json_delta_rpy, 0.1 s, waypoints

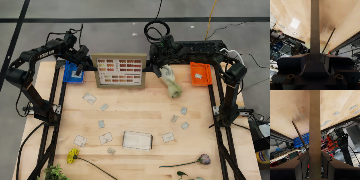R 249 -43 137, -19 85 -49, -92 2 38, 19. L 255 219 144, -20 -86 -48, 92 0 -38, 19. Camera -275 -10 1047, 40 2 -91, 1 -100 -1

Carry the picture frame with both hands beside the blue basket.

{"right": {"position": {"x": 0.5, "y": 0.1, "z": -4.1}, "rotation": {"roll": -0.2, "pitch": -0.2, "yaw": 0.4}, "grip": 0.00}, "left": {"position": {"x": 0.1, "y": 0.0, "z": -4.1}, "rotation": {"roll": -0.2, "pitch": -0.3, "yaw": 0.1}, "grip": 0.00}}
